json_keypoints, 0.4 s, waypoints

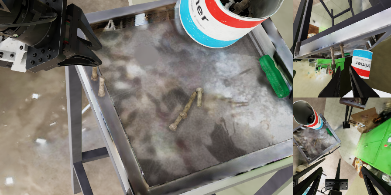R 276 -270 302, 48 0 -88, 2 -100 1, 95. L 365 129 101, 27 -67 -69, 96 27 10, 23. Camera -7 16 692, 49 3 -87, 27 -96 12
{"right": {"points": [219.2, -269.6, 407.5, 275.3, -212.4, 301.4, 277.4, -327.0, 302.6]}, "left": {"points": [332.6, 209.2, 184.1, 385.5, 134.6, 103.4, 344.0, 122.7, 98.8]}}

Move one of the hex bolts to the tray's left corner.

{"right": {"points": [219.2, -269.5, 407.6, 275.3, -212.3, 301.5, 277.4, -326.9, 302.8]}, "left": {"points": [332.1, 169.5, 204.9, 387.0, 102.5, 119.1, 346.4, 103.9, 103.1]}}
